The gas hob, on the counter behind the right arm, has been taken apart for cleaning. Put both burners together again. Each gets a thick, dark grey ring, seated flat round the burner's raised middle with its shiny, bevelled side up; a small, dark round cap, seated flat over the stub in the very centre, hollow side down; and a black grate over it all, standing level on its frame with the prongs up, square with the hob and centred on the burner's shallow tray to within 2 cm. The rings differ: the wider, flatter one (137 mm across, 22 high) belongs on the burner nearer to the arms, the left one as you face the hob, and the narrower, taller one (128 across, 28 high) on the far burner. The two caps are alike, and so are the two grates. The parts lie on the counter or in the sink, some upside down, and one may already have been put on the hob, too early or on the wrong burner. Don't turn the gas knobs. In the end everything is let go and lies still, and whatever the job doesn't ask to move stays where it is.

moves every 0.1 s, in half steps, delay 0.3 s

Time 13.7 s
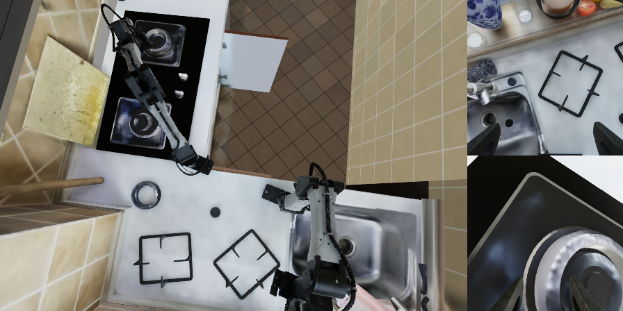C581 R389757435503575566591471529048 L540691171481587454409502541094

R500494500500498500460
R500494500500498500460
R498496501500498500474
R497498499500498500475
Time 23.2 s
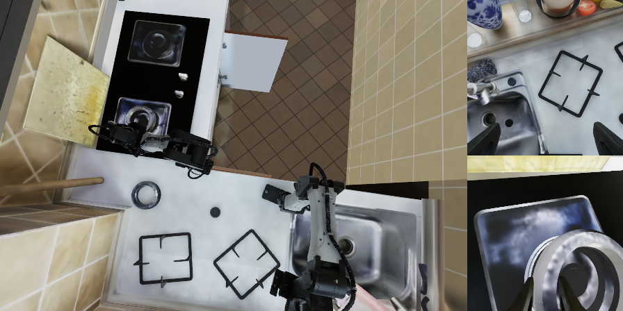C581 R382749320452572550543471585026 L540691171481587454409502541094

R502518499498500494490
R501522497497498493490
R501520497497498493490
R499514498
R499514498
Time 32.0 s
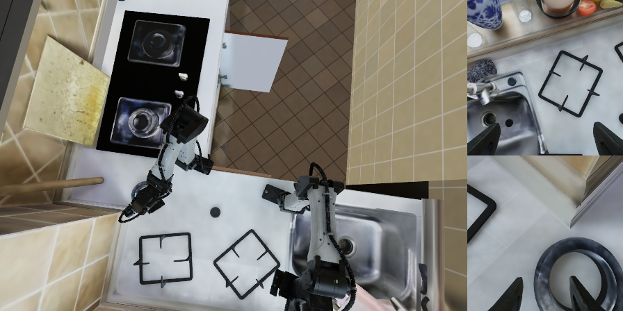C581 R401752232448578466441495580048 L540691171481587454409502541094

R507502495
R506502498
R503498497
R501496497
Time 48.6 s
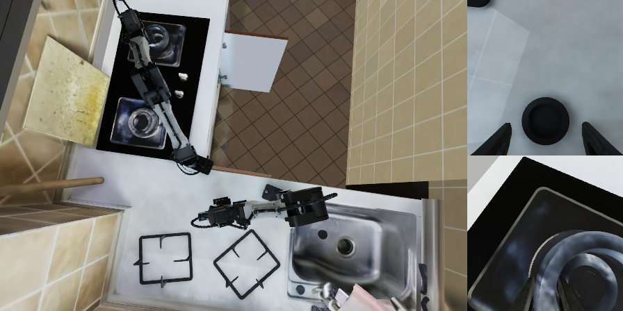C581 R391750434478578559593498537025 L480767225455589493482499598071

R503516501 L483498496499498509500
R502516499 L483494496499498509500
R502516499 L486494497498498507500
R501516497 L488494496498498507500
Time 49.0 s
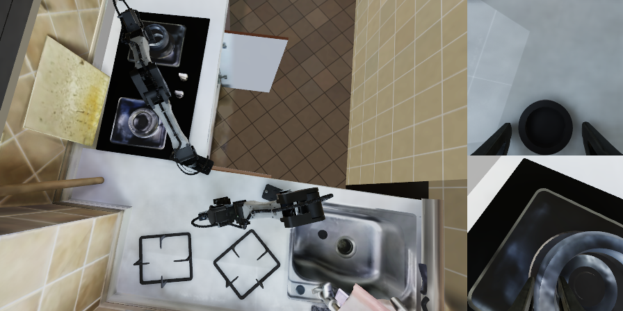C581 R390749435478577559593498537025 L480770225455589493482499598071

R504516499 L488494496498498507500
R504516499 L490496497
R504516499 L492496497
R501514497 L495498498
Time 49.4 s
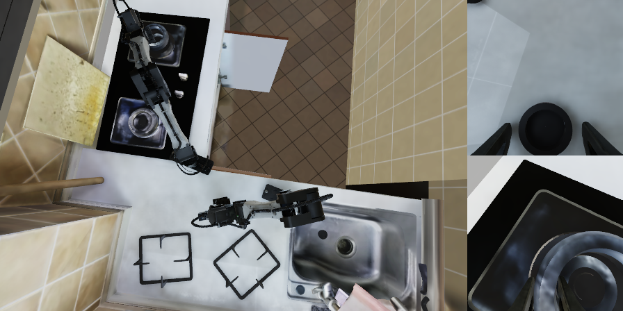C581 R390749435478577560593498537025 L479769225453588493482499598071

R501508497
hold
hold
hold
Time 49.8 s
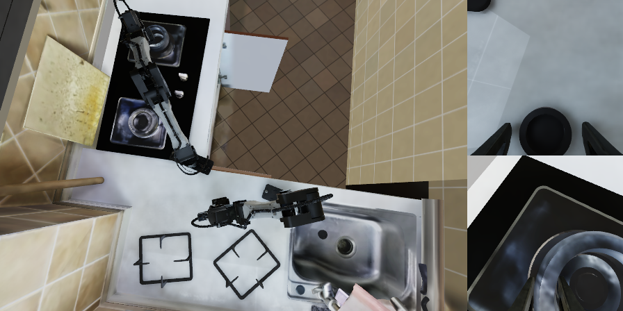C581 R390751435478578559593498537025 L478769225451587492481498598071

R504510499497500499490 L502502499500500500460
R504518499 L502502499500502500460
R504520499497500497490 L502500499502502499460
R501526497 L502500499501502497460
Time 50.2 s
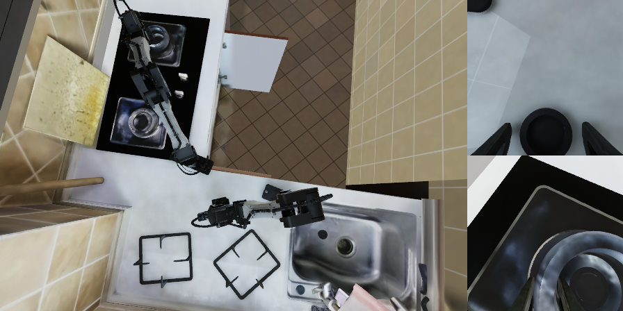C581 R390751435478578559593498537025 L478769225451587492481499598062

R501528497 L502500499501500497460
R501526497 L501500502501502497460
R502526499497500497490
R501528497
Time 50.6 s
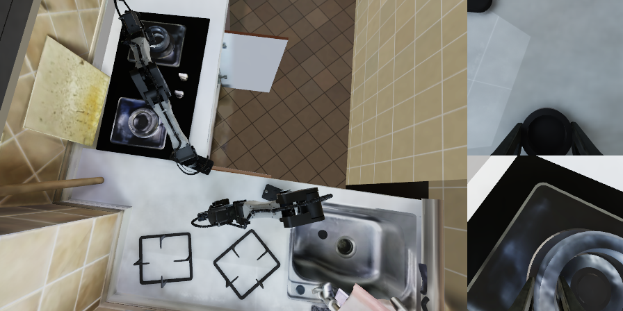C581 R391753435478578558593498537025 L478769225451587492481499598047

R503528497
R501520497
R502510499
R501510497
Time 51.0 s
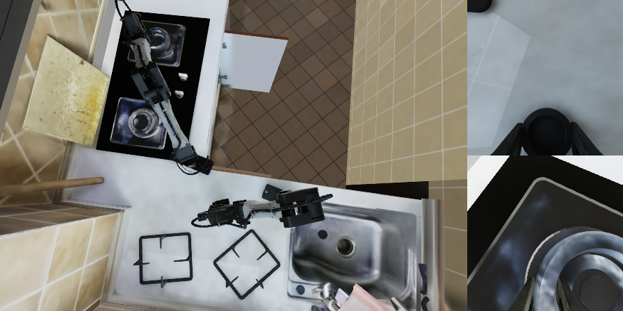C581 R391756435479579558593498537025 L478769225451587492481499598047

R503510497
R501510497
R503510497
R503510497
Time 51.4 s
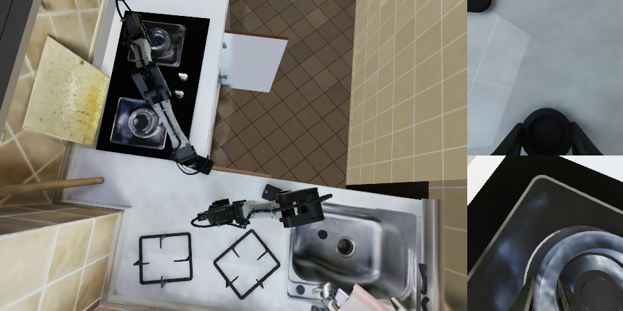C581 R391756435479579558593498536025 L478769225451587492482499598047

R503510497
R501508497
R501508497
R501508497
R501508497
R501508497
R501508497
R501508497
R501508497
R501508497
R501508497
R501506497
R501506497
R501506497497500499514
R501506497497500499514
R501506497497500499513
R500512489492500501500
R501516485490500502500
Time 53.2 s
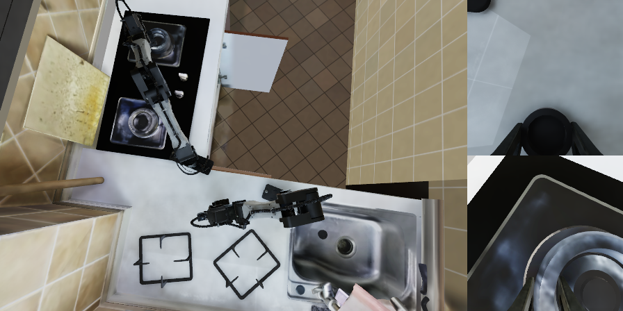C581 R391756436480578559593497537031 L478769225452587492482499598047

R501516485490500502500
R499476485490500502500 L500464500
R499436485490500502500 L502428499501498502490
R499418464487496499507 L504408500501496519490
R502414444484494498507 L500396500502492538490
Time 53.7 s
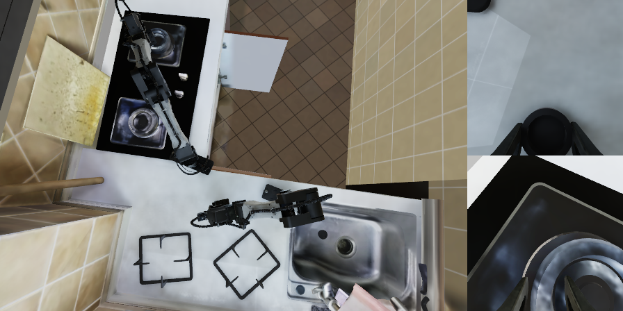C581 R391755436480577560593495537038 L478769225452588492482499598047

R510438413476490492507 L503416497506488549490
R510432398476488492500 L511446494512486549490
R507422388480486493505 L504454483517482549490
R503424385480484493500 L486438475519482557490
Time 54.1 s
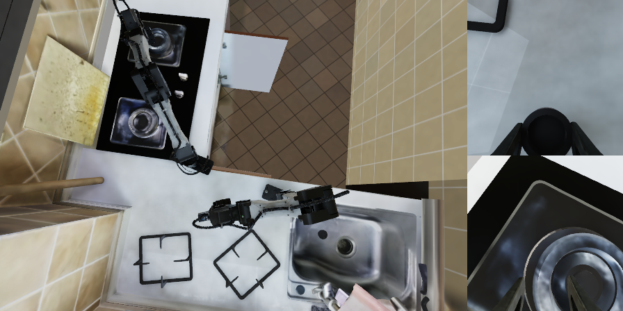C581 R392752434482582555593495537045 L479757226446584493482496598047

R503434383480484493505 L468414465522482562490
R505446385480484493500 L461402459525482565490
R508456381478484493500 L461402459525484565490
R511456382478486493500 L466404462524486564490
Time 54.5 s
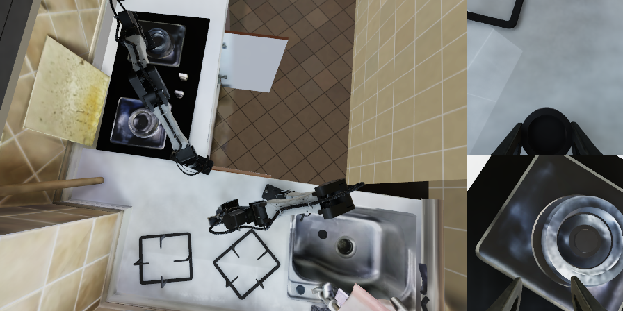C581 R394747420486588544591494542051 L484754225435575496476484596047

R509454383481486494505 L467404463524488564490
R511452382481486494505 L467402463521488567490
R510452381481484494505 L466398462519488568490
R513454382483484494500 L466398462519490568490
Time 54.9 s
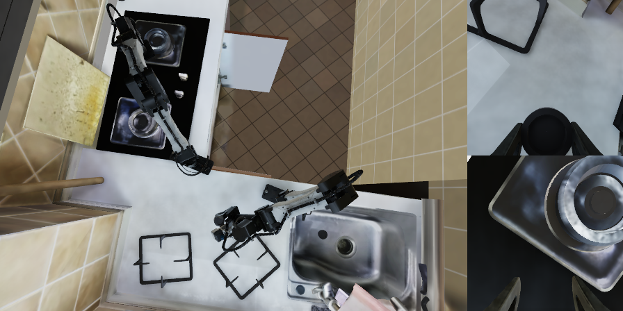C581 R396747408488593535588493547053 L482747219422562497470467590047

R515458381483486494500 L463392459519490568490
R516462378480486493500 L465394458519490568490
R517462380480486493505 L463392459519488566490
R518464380480486493505 L462386457517488566490
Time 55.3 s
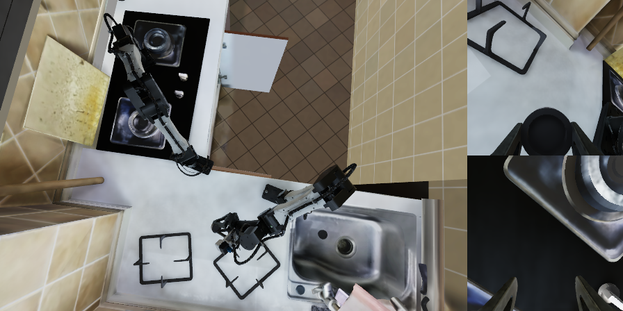C581 R397745392491596526584493553060 L479739213409542497472445579047

R520466377480486493505 L460380455516486569490
R521466376480486493500 L459376454516486569490
R521468376480486493500 L461372453516486569490
R523470376479486491500 L461364453514484572490
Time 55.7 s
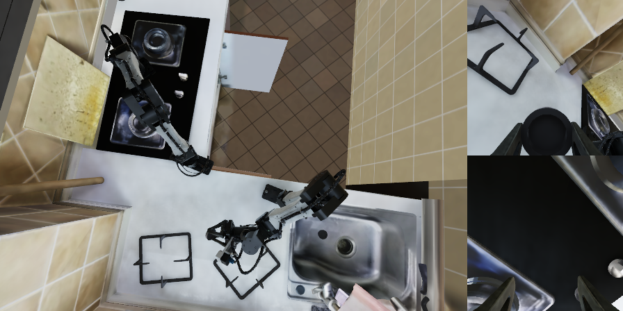C581 R398743378494598518581494559065 L473733207403524496479428566047

R525472375479486491505 L472368461503486563490
R527474374479488491505 L487380473492488552490
R529474373477488491505 L499396485486490542490
R531474375477490491500 L500414489485492534490
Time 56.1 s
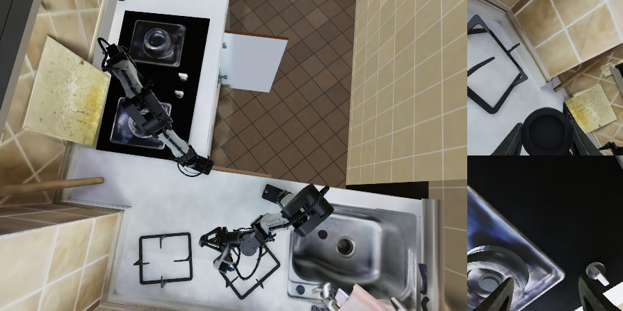C581 R399742363498599511576495565067 L467728202401508493490415552047

R531474375475490490500 L501426491485492529490
R533476372475490490500 L501432491486492525490
R534478369473492491505 L500438494485494523490
R536478369472494489505 L500448496488496519490
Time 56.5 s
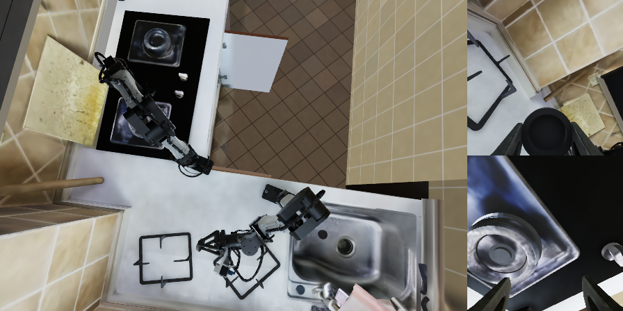C581 R401742349502600504570496571073 L466722200400498491497414550047

R538476368472494489505 L504458499489498515490
R538476370470496490500 L503470501492498512490
R542476368470496490500 L503480503494500507490
R545476370470496488500 L503486503495500504490
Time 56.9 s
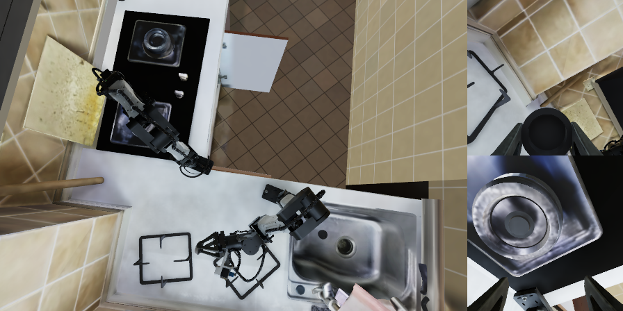C581 R402741335506600497564498577078 L465717199401492488501415553047

R546476369470496488505 L501494502
R548476368469496486505 L501496502
R551476369469498486505
R552474371468498484500
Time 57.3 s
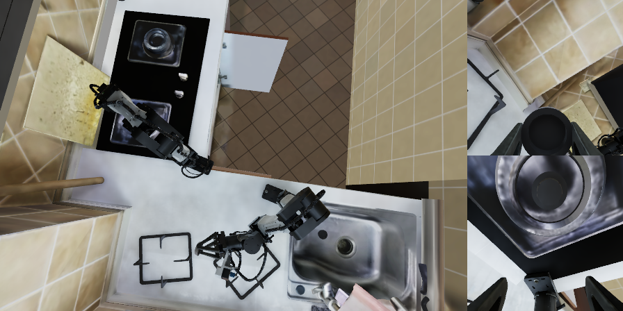C581 R404741320510599490559502581081 L465714199402488488504417555047

R553474371468500484500
R554474372468500482500
R557474374468500482505
R560472377469500482505
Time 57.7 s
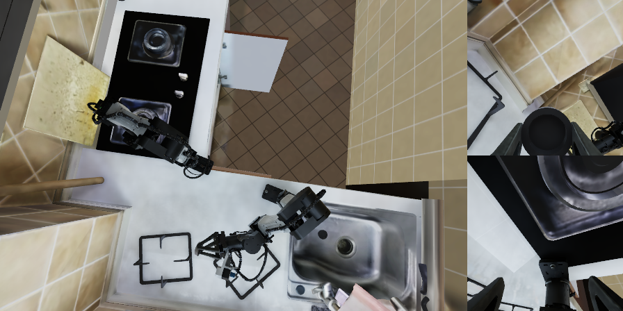C581 R406741305514597482552508585086 L466713199402487488504417555047

R561470378469500480500
R563470380469502480500
R565470383468502478500
R568468386467502476500
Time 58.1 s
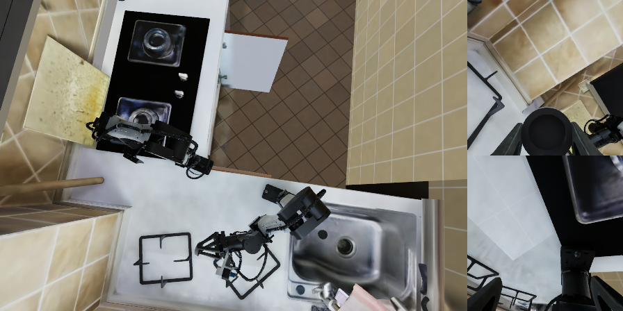C581 R408741289519595474546514588091 L466713199402487488504417556047

R567466389469502475500
R569466390469504473500
R571466394470504473500
R570464398470504473500
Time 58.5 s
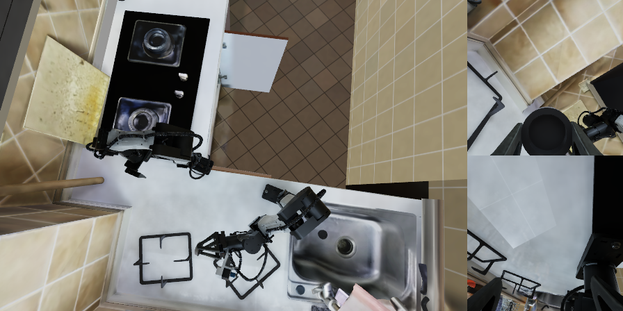C581 R411740275524591467541521589091 L466713199402487488504417556047

R565464400470504473500
R561464402471504475500
R559466403471502475500
R560464404472502472500
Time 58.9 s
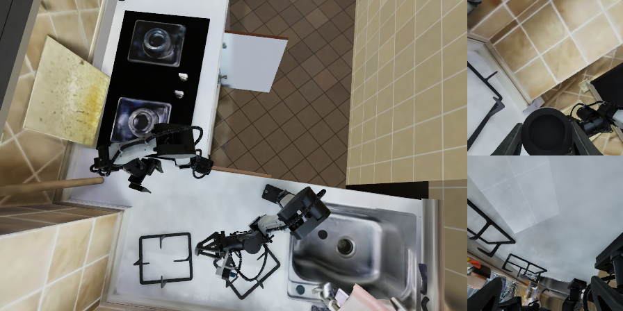C581 R418738258535584459536528589091 L466713199402487488504417556047

R559464407472502472500
R557464408473502469500
R555466408473502469500
R551468410475500467500
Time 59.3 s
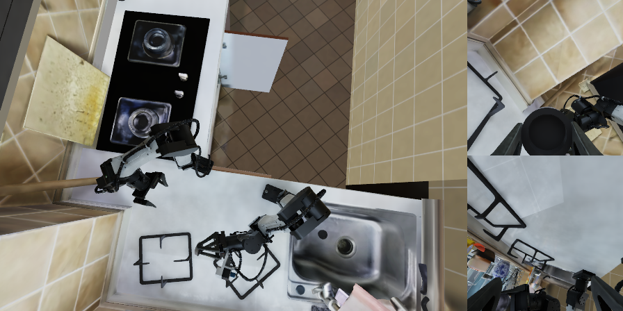C581 R424737243543577453533535588091 L466713199402487488504417556047

R549468411475500467500
R549466411475498467500
R551462410475496469500
R552458412476496471500
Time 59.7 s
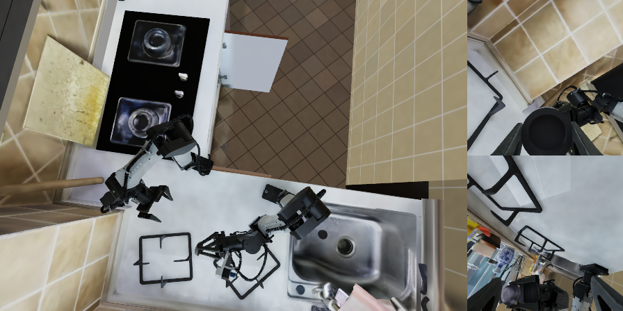C581 R431735229551568448531542585091 L466714199402487488504417556047

R553454414476494471500
R554450417477494472500
R538454443482496475500
R539452451483496479500
